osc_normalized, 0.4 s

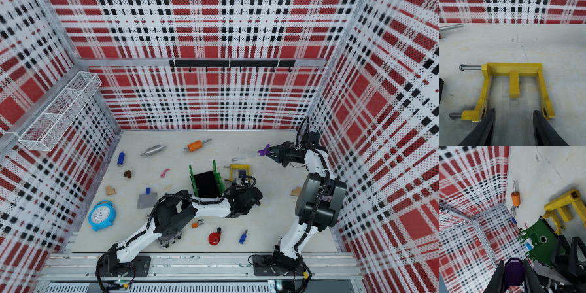R 417 -295 199, 47 80 -37, -47 -14 -87, 20. L 358 -177 43, 93 -6 -35, -5 -100 2, 42. Camera -124 -71 879, 65 0 -76, 0 -100 0

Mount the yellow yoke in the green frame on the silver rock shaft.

[-0.003, 0.001, -0.006, 0.003, 0.006, -0.002, 1.00, -0.001, 0.003, -0.003, -0.008, -0.006, 0.000, 0.11]
